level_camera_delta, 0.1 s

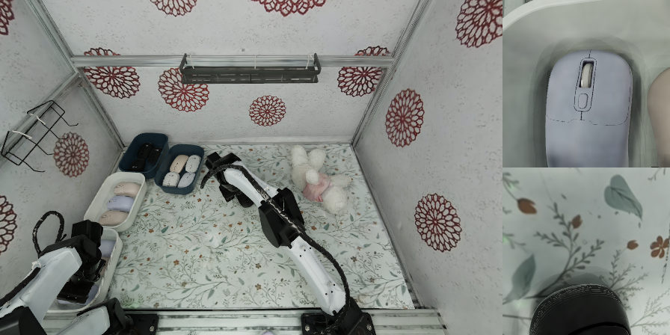R -41 760 511, 24 92 32, 86 -35 37, 77. L -502 738 155, -49 85 -18, -2 20 98, 65. Camera 796, 0 77 64, 100 0 0

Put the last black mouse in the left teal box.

R521405478510502508508 L531425501501499499519
